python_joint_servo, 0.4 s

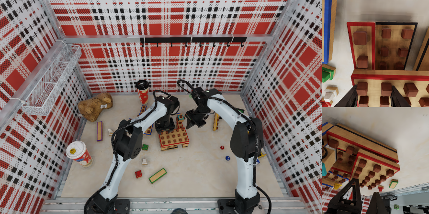R joints 21 122 109 -77 -24 75, 363 -92 138, -13 39 -91, -82 -56 -13, 0. L joints -35 135 122 -79 1 -46, 367 38 83, -3 -1 -100, 18 -98 0, 45. Camera -122 57 899, 64 0 -77, -1 -100 -1
right.servo_j([0.360, 2.121, 1.907, -1.336, -0.424, 1.313])
right.gripper.move(0.000)
left.servo_j([-0.615, 2.353, 2.137, -1.376, 0.017, -0.801])
left.gripper.move(0.045)

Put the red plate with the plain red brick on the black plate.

right.servo_j([0.375, 2.144, 1.871, -1.277, -0.466, 1.352])
left.servo_j([-0.615, 2.360, 2.142, -1.382, 0.009, -0.799])
left.gripper.move(0.031)
